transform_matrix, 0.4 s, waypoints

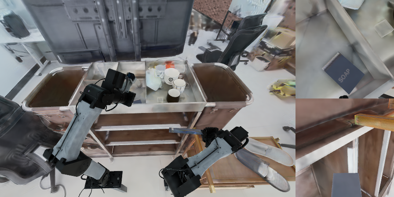R 190 -358 310, 69 9 -72, -72 5 -69, 14. L 314 41 495, 59 -36 -73, -51 -86 1, 0. Camera -107 -41 958, 66 0 -75, -2 -100 -2
right matrix: 0.020 -0.725 0.689 0.190 -0.995 0.053 0.085 -0.358 -0.098 -0.687 -0.720 0.310; gripper: 0.014
left matrix: 0.627 -0.511 0.588 0.314 -0.367 -0.860 -0.356 0.041 0.688 0.007 -0.726 0.495; gripper: 0.000

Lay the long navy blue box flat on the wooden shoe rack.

right matrix: -0.404 -0.628 0.665 0.138 -0.830 0.558 0.023 -0.427 -0.385 -0.542 -0.747 0.248; gripper: 0.000
left matrix: 0.626 -0.509 0.590 0.312 -0.367 -0.861 -0.353 0.043 0.688 0.005 -0.726 0.496
